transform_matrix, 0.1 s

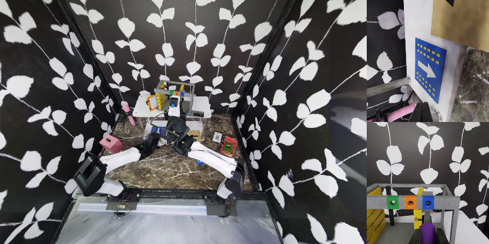R 330 -34 500, 98 -17 14, -17 -99 0, 18. L 360 134 137, 83 -2 -56, -56 -8 -83, 0. Camera -125 -57 908, 64 0 -77, 2 -100 2
right matrix: -0.141 -0.169 0.976 0.330 0.024 -0.986 -0.167 -0.034 0.990 0.000 0.143 0.500; gripper: 0.018
left matrix: 0.026 -0.559 0.829 0.360 -0.997 -0.076 -0.020 0.134 0.074 -0.826 -0.559 0.137; gripper: 0.000

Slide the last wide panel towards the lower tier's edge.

right matrix: -0.142 -0.168 0.976 0.330 0.024 -0.986 -0.166 -0.034 0.990 0.000 0.144 0.500; gripper: 0.000
left matrix: 0.019 -0.600 0.800 0.354 -1.000 -0.017 0.012 0.145 0.006 -0.800 -0.600 0.116
